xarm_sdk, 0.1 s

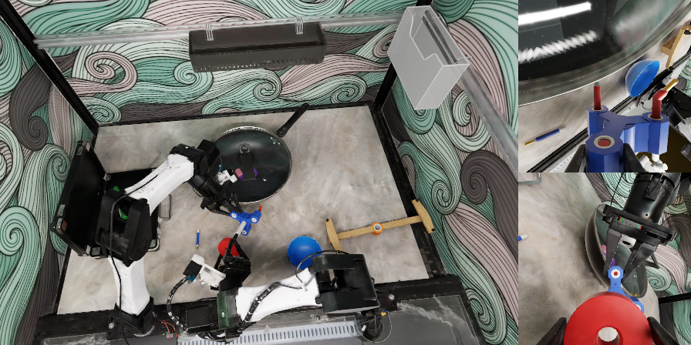R 138 50 162, 96 6 -29, 27 -54 80, 60. L 264 28 124, -39 -58 -71, 1 -78 63, 26. Camera -116 -31 968, 52 -2 -86, -9 -100 -3
right.set_servo_cartesian([138.0, 50.3, 161.8, 109.7, -32.1, 83.0])
right.set_gripper_position(549)
left.set_servo_cartesian([264.4, 28.1, 124.2, 138.7, 18.0, -14.7])
left.set_gripper_position(236)

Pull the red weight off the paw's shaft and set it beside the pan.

right.set_servo_cartesian([139.2, 50.4, 165.4, 108.3, -32.5, 83.5])
right.set_gripper_position(167)
left.set_servo_cartesian([260.3, 31.1, 120.3, 139.6, 18.7, -15.3])
left.set_gripper_position(0)
